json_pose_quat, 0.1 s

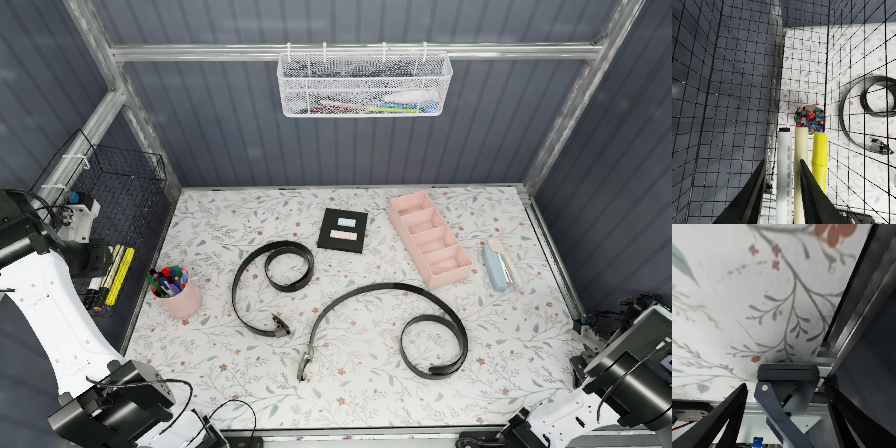R 122 -523 22, -19 -2 -98, 9 -100 0, 81. L 287 497 306, 53 12 -84, 7 -99 -10, 34. Camera -111 44 898, 62 0 -78, -1 -100 -1
{"right": {"position": [0.122, -0.523, 0.022], "rotation": [0.004, 0.995, 0.043, -0.095], "gripper": 0.081}, "left": {"position": [0.287, 0.497, 0.306], "rotation": [0.059, -0.959, -0.017, -0.277], "gripper": 0.034}}

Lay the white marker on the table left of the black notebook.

{"right": {"position": [0.127, -0.525, 0.017], "rotation": [0.004, 0.995, 0.034, -0.088], "gripper": 0.083}, "left": {"position": [0.289, 0.504, 0.294], "rotation": [0.061, -0.965, -0.022, -0.253]}}
